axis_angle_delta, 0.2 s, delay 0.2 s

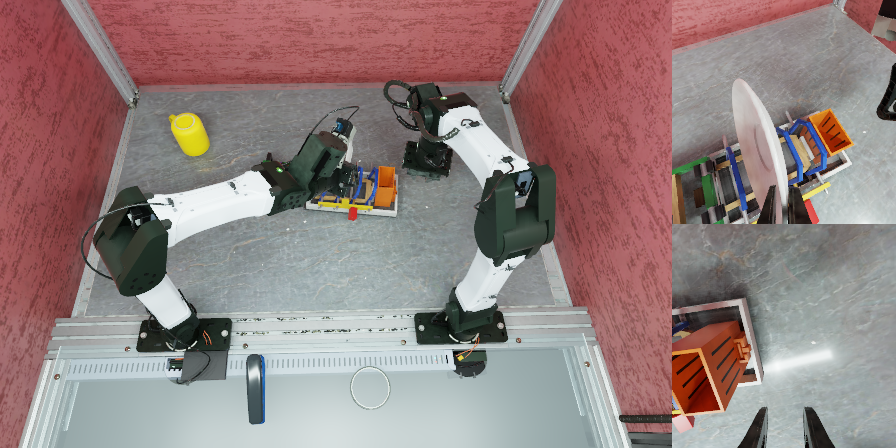R 327 -235 131, 10 -3 -99, -26 -96 0, 25. L 320 -53 190, 66 -44 -61, -52 -85 6, 7. Camera -195 -17 917, 46 -2 -89, -3 -100 0

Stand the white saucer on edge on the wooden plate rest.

right position: 0.0 0.0 0.0; rotation: 0.81 0.24 0.54 0.1; gripper: 2.6
left position: 0.4 0.6 -2.5; rotation: -0.02 -0.93 0.38 0.9; gripper: 0.0
